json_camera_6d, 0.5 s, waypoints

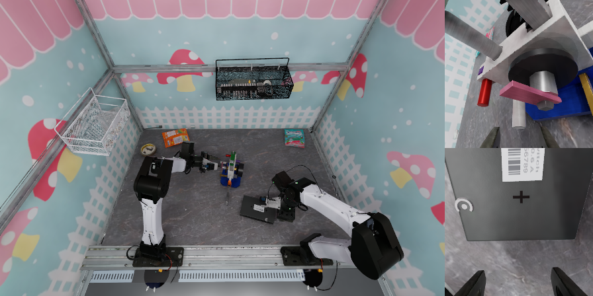R 270 295 826, 0 63 77, 26 -75 61, 62. L -25 77 977, 92 7 39, -12 99 11, 36. Camera 876, 0 -63 -78
{"right": {"position": [0.270, 0.295, 0.826], "rotation": [-0.966, -0.201, 0.163, 0.259, -0.748, 0.612], "gripper": 0.062}, "left": {"position": [-0.025, 0.077, 0.977], "rotation": [0.382, 0.147, -0.913, -0.123, 0.987, 0.107], "gripper": 0.036}}

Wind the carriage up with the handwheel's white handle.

{"right": {"position": [0.270, 0.295, 0.826], "rotation": [-0.966, -0.201, 0.164, 0.259, -0.748, 0.612], "gripper": 0.062}, "left": {"position": [-0.011, 0.078, 0.983], "rotation": [0.388, 0.145, -0.910, -0.122, 0.987, 0.105], "gripper": 0.036}}
